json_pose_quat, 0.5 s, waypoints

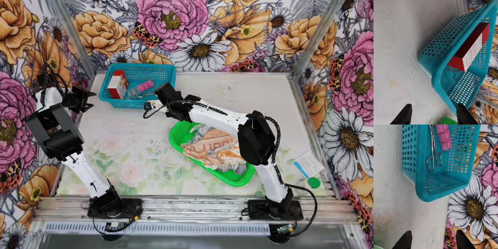R 414 102 166, 77 17 -62, 62 5 78, 49. L 434 459 142, 61 -38 -70, 60 -36 72, 49. Camera -183 27 888, 55 1 -84, 1 -100 0
{"right": {"position": [0.414, 0.102, 0.166], "rotation": [0.258, 0.590, 0.678, 0.353], "gripper": 0.049}, "left": {"position": [0.434, 0.459, 0.142], "rotation": [0.342, 0.803, 0.451, 0.185], "gripper": 0.049}}

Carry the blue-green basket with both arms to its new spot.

{"right": {"position": [0.413, 0.122, 0.149], "rotation": [0.262, 0.565, 0.714, 0.321], "gripper": 0.048}, "left": {"position": [0.433, 0.456, 0.146], "rotation": [0.357, 0.799, 0.448, 0.186], "gripper": 0.048}}
